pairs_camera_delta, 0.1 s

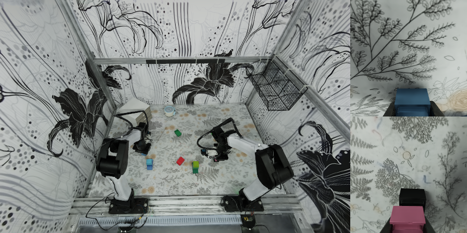R 269 258 895, 2 66 76, 0 -76 66, 31. L -207 241 950, 1 64 77, 97 19 -18, 31. Camera 906, -1 -64 -77

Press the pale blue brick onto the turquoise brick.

R: position x=-3 y=-6 z=+4 rotation rx=+1.1 ry=-0.3 rz=+0.8 grip=-31 | L: position x=+0 y=-6 z=-7 rotation rx=+0.2 ry=+0.0 rz=+0.0 grip=-31
